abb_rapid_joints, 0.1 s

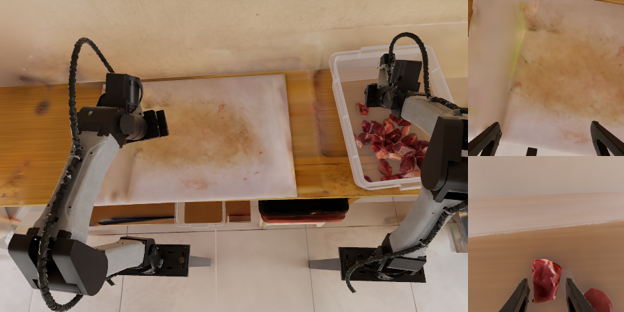R joints -6 118 73 -6 -4 -5, 508 -351 36, 62 1 -78, 1 -100 0, 39. L joints -4 81 71 -58 -7 -16, 321 307 181, 38 9 -92, 22 -97 -1, 92. Camera -6 22 872, 34 7 -94, 2 -100 -7
T_ROB_R: MoveAbsJ [-5.8,118.3,72.7,-6.1,-4.2,-4.7], vmax, fine, tool0;
T_ROB_R: g_MoveTo 38.5;
T_ROB_L: MoveAbsJ [-4.3,80.8,70.9,-58.0,-7.1,-15.8], vmax, fine, tool0;
T_ROB_L: g_MoveTo 92.0;

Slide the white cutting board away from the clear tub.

T_ROB_R: MoveAbsJ [-5.8,117.6,73.3,-7.3,-4.2,-4.7], vmax, fine, tool0;
T_ROB_R: g_MoveTo 39.2;
T_ROB_L: MoveAbsJ [-19.6,84.1,67.2,-48.5,-16.1,-26.5], vmax, fine, tool0;
T_ROB_L: g_MoveTo 92.8;
